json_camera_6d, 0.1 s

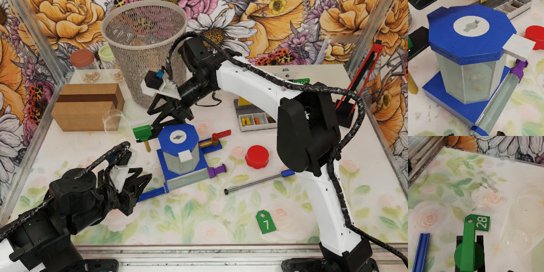R -125 -48 697, -82 53 23, -32 -75 57, 46. L -148 95 651, 56 -34 76, 80 46 -38, 31. Camera 721, -3 -60 -80
{"right": {"position": [-0.125, -0.048, 0.697], "rotation": [-0.477, -0.396, -0.785, -0.320, -0.753, 0.575], "gripper": 0.046}, "left": {"position": [-0.148, 0.095, 0.651], "rotation": [0.216, -0.821, -0.529, 0.803, 0.458, -0.382], "gripper": 0.031}}

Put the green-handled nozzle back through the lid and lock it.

{"right": {"position": [-0.151, -0.032, 0.708], "rotation": [-0.481, -0.397, -0.782, -0.280, -0.775, 0.566], "gripper": 0.046}, "left": {"position": [-0.150, 0.097, 0.655], "rotation": [0.177, -0.773, -0.610, 0.783, 0.486, -0.388], "gripper": 0.030}}
